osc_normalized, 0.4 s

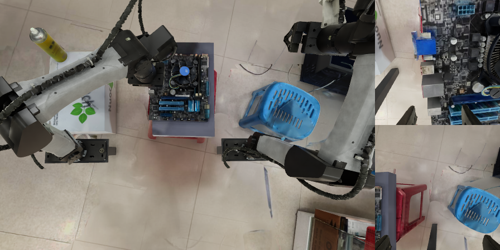R 275 -355 309, 45 1 -89, -2 -100 -2, 92. L 220 46 125, 7 -9 -99, -4 -99 9, 47. Camera -5 -12 808, 12 -8 -99, -1 -100 8

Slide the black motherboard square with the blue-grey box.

[0.000, 0.000, 0.000, 0.000, 0.000, 0.000, -1.00, -0.003, 0.004, -0.004, -0.005, -0.007, 0.006, 0.00]
